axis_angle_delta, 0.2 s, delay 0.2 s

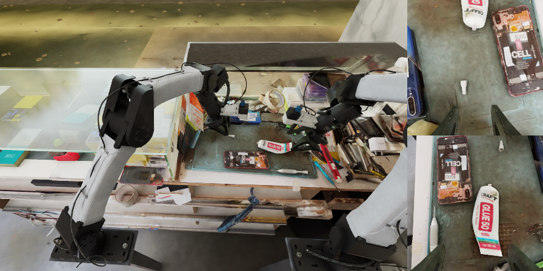R 327 -273 82, 4 57 -82, 100 -9 -1, 73. L 386 -51 64, -12 -48 -87, -98 21 2, 41. Camera -72 1 573, 64 5 -77, 5 -100 -2

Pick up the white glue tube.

right position: 0.3 0.4 -0.6; rotation: 0.04 0.94 -0.34 0.3; gripper: 7.2
left position: 0.3 -0.4 -0.5; rotation: 0.46 -0.43 0.78 0.6; gripper: 4.0
